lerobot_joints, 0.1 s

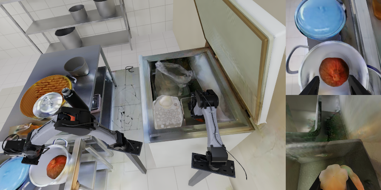R joints 13 161 71 56 12 -9, 512 -165 169, 82 -3 -57, 13 -96 24, 30. L joints 115 104 79 -27 5 10, -196 690 481, -18 58 -80, 97 24 -5, 50. Camera -220 -49 1243, 55 25 -80, 24 -96 -14
{"right_j1.pos": 13.3, "right_j2.pos": 161.3, "right_j3.pos": 70.7, "right_j4.pos": 55.9, "right_j5.pos": 12.2, "right_j6.pos": -9.1, "right_grip.pos": 33, "left_j1.pos": 115.3, "left_j2.pos": 104.4, "left_j3.pos": 79.3, "left_j4.pos": -27.0, "left_j5.pos": 5.5, "left_j6.pos": 10.1, "left_grip.pos": 55}

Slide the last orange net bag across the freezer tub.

{"right_j1.pos": 13.5, "right_j2.pos": 158.3, "right_j3.pos": 66.5, "right_j4.pos": 56.1, "right_j5.pos": 7.2, "right_j6.pos": -11.6, "right_grip.pos": 0, "left_j1.pos": 115.2, "left_j2.pos": 105.4, "left_j3.pos": 78.1, "left_j4.pos": -31.1, "left_j5.pos": 5.9, "left_j6.pos": 10.1, "left_grip.pos": 55}
